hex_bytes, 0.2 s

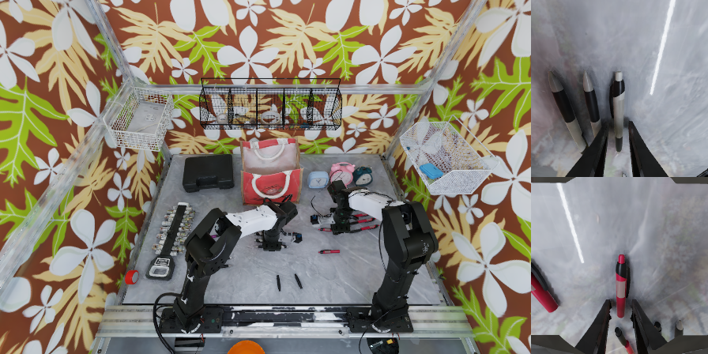R 287 888 428, 0 100 -2, 6 2 100, 29. L 20 887 357, -2 100 -1, 0 -1 -100, 22. Camera 901, 0 78 62, 100 0 0

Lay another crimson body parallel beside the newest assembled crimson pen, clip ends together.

7F57F58227FF8007F4F987EF80D70E800800800C00
